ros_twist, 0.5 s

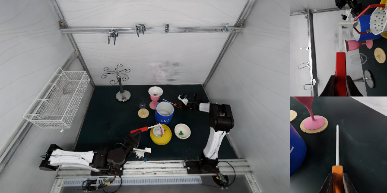R 470 -231 46, 47 71 -52, 84 -55 0, 18. L 133 94 255, 82 -56 -9, -2 14 -99, 18. Camera -131 64 888, 64 -1 -77, -2 -100 0

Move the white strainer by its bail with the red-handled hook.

right_twist: {linear: {x: 0.000, y: -0.001, z: -0.021}, angular: {x: 0.00, y: 0.00, z: 0.00}}
right_gripper: {position: 0.000}
left_twist: {linear: {x: 0.000, y: 0.000, z: -0.010}, angular: {x: -0.02, y: 0.00, z: 0.00}}
left_gripper: {position: 0.000}
